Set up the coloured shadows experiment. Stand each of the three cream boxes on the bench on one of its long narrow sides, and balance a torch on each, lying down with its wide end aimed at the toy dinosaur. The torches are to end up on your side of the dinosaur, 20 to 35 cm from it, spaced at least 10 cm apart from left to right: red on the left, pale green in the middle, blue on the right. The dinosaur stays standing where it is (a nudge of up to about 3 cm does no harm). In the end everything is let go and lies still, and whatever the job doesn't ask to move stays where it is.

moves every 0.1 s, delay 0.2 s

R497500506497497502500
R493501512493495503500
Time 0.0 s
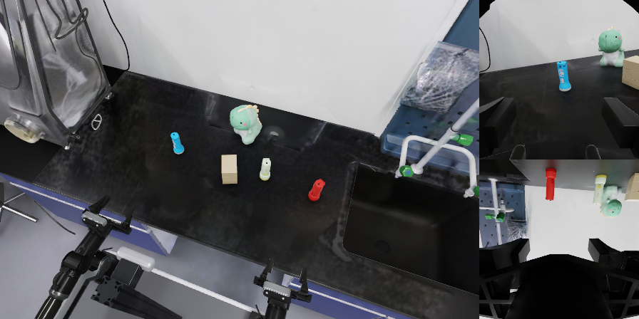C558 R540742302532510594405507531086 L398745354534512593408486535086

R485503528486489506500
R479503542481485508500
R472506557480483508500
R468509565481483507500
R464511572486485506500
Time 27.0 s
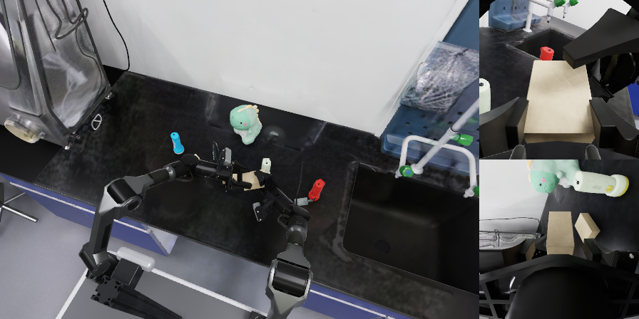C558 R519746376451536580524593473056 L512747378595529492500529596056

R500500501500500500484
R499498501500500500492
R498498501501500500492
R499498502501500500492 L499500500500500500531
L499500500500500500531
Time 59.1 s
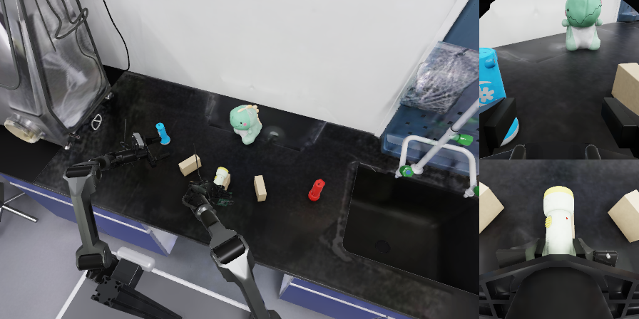C558 R479774384526578557594493467036 L419775434584525548450500587085

R504505498
R504505497
R504505498
R500500500500500500490
hold
hold
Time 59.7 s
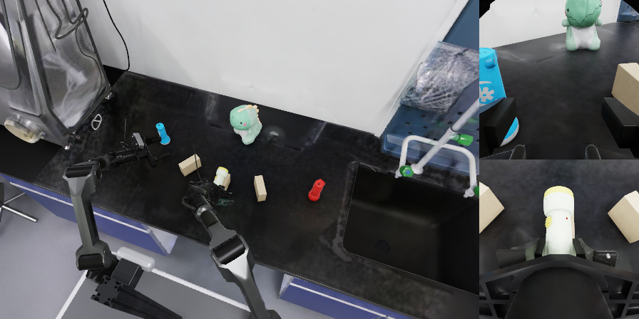C558 R479774384526577558594493467036 L419775434584525548450500587085

hold
R501497500
R502494499
R504494499
R506493498
R506493499
R504494500
R503493501
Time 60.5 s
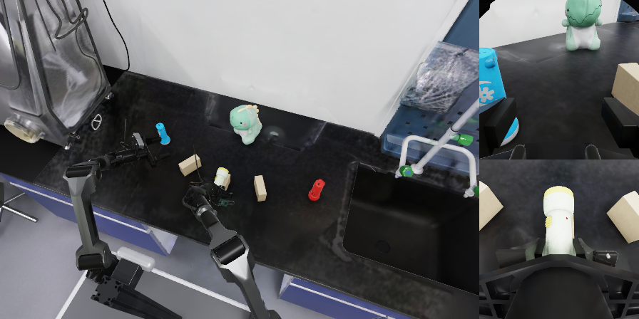C558 R480774383527577557594492467036 L419775434584525548450500587085

R503493501
R503493501
R502493501
R502494501
R501495501
R500496501
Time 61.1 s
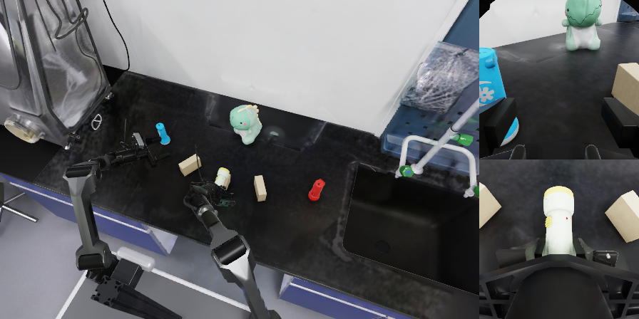C558 R480773383526578557594492467036 L419775434584525548450500587085

R500497501
hold
R500501500
R500502501
R500505501
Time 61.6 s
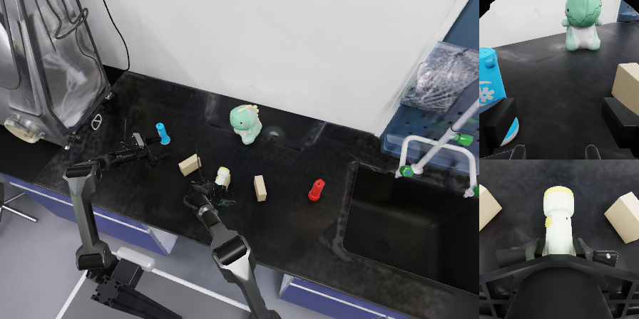C558 R481773383526578557594493467036 L419775434584525548450500587085

R499507501
R499509501
R500511501
R500510501
R500509501
R501508500
R501508500
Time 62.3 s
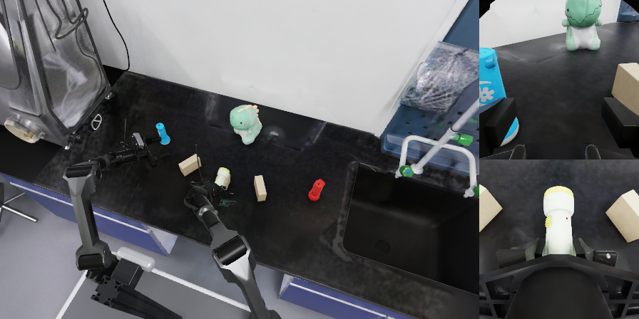C558 R480774383526578558594494466036 L419775434584525548450500587085

R500508500
R500506501
R500505500
R500500500
hold
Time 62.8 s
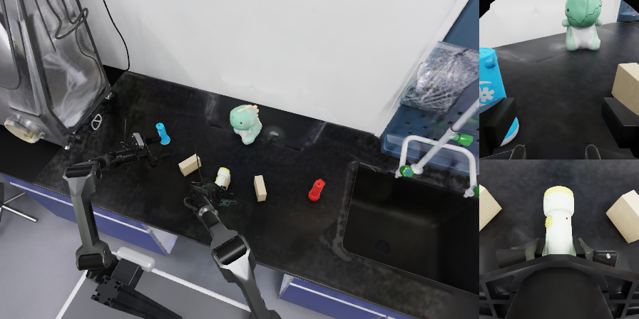C558 R481774384526577558594494467036 L419775434584525548450500587085

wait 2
R500500500500500500535 L493498504499494501500
R500500499500500500535 L487496508498489501500
R500500499500501500528 L474498523498481500500
R500498499500501500509 L465502536499477500500
R498490495 L471507542501481500500
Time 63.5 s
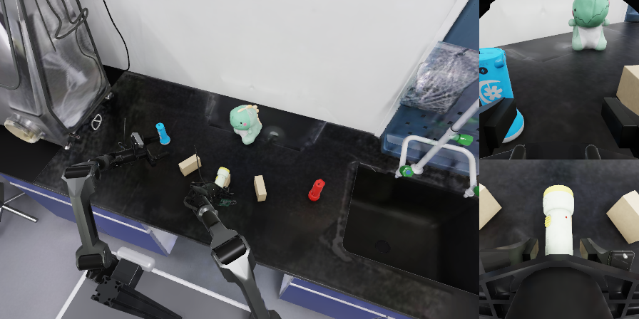C558 R480775384526577558594493467069 L416774436579526555442501582085

R496482492 L483510543502487500500
R492468484501501502500 L502511537502494500500
R489454478501501503500 L515511531
R489457479501508511500 L521507522
R492466483500516519500 L519504515
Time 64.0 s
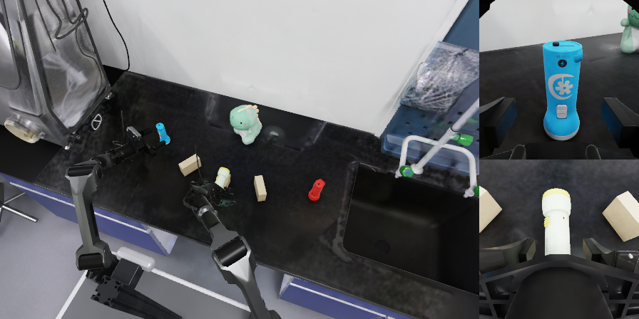C558 R480767381526577558594495465070 L410778452567525570428500569085

R494477493499525530500 L511500509500500500460
R497483500499532538500 L504499506500500500460
R498483506499536542500 L502498504501500500460
R496481508498537544500 L502497504501500500460
R493481508497537545500 L502497503501500500462
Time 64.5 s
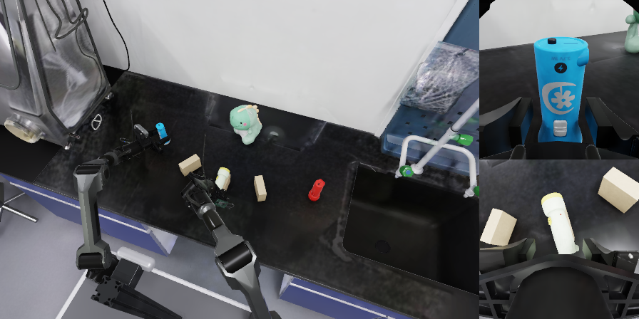C558 R478758378514586550572525436070 L414780455567526570428500569039

R491483507495537545500 L502497503501500500463
R490483507493537545500 L502498502501500500463
R489481508492537546500 L502498502501500500463
R487480509490537546500 L500490500
R486480510488537547500 L498482498
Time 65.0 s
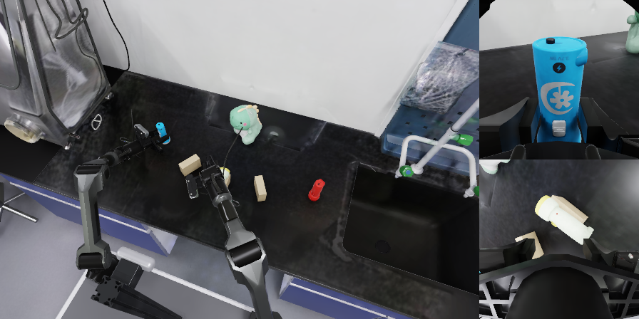C558 R478753381489590542508543410070 L415780456567525570428500569038

R486479510485536547500 L502466493502502502490
R485479510484535548500 L508451489504504504490
R485477510482534548500 L524449474511511510490
R484474511481534549500 L538453462517516515490
R484472511478533549500 L550461450523520519490
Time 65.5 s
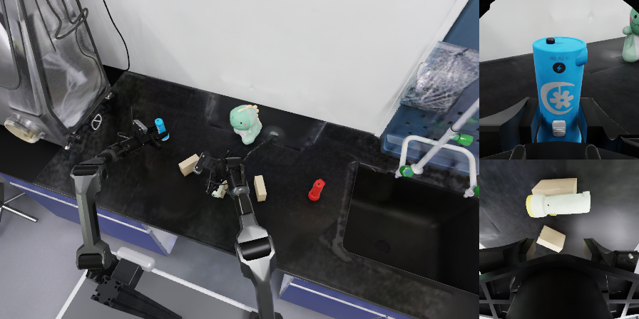C558 R478748384464586537450516415070 L416769455568525569429497570038

R484470511477531550500 L556464445527523520490
R484468511475530550500 L557464443530525519490
R485466511473529550500 L556463443532525518490
R486466510471527551500 L555464443534525516490
R487466509469525551500 L554466443535524514490
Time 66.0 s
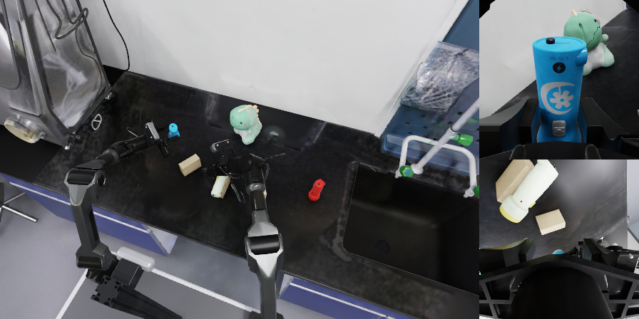C558 R477743387438570535424458450070 L436752436580522556458455579038

R488464509468523552500 L553468444536524512490
R489462509467521552500 L552469445537523511490
R490461508466519552500 L540477456530519507490
R492459508466517552500 L529485466522514505490
R487462512473514545500 L515496482511507502490
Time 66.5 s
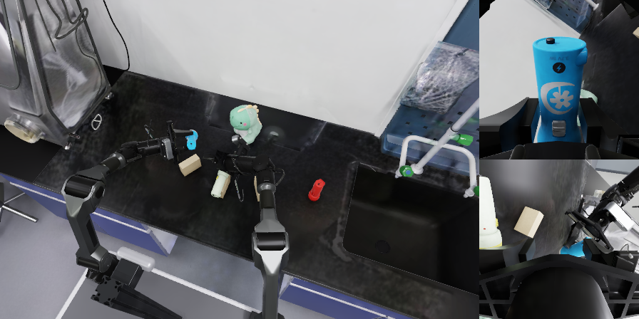C558 R475736391417542538459409509070 L461734412594514532497412547038

R483466515479511537500 L505502493503502501490
R473472518488507526500 L500505499
R464476518495503519500 L499505500
R463475512499501515500 L499506500
R469474507501500514500 L499506500
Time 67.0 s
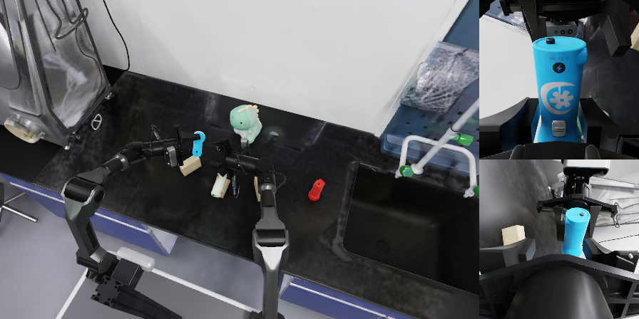C558 R470734398413525543492408539070 L465731408595513528502407537038

R480472503501500513500 L500505500
R484472500501500512500 L500503500
R488472498501500512500
R489472498501500512500
R491473498501500512500
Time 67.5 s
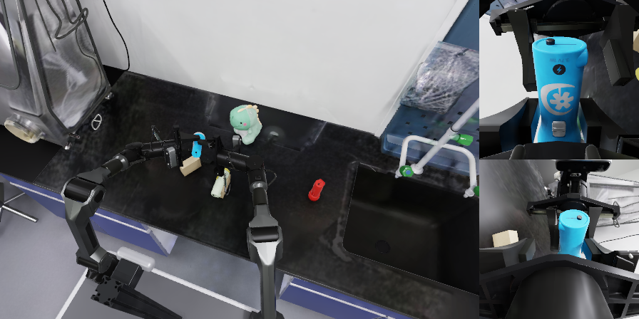C558 R465735400413524544494408539070 L465732408595514528502408538038

R491473498501500511500
R493475498501500510500
R496478499501500509500
R498482500501500507500
R499486499501500505500
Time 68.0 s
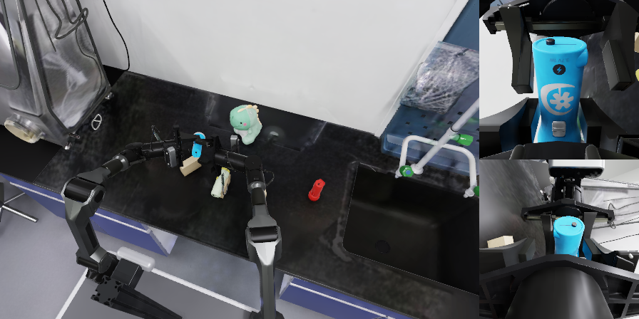C558 R462732400412519543500408539070 L465732408595513528502408539038

R499490499
R500494499
R500497499
hold
hold
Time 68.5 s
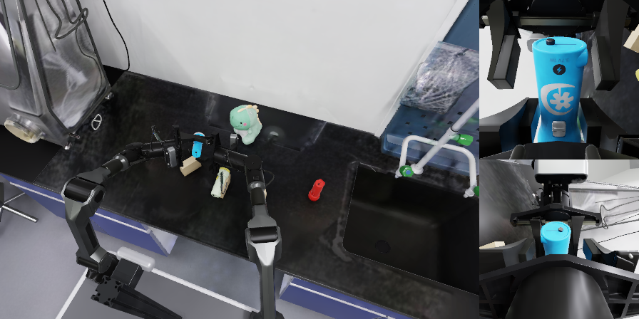C558 R462729400411515544504408539070 L465732408595513528502408539038

hold
hold
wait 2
R500501500500500499460
R499500499500500499460
R499500500500500500460
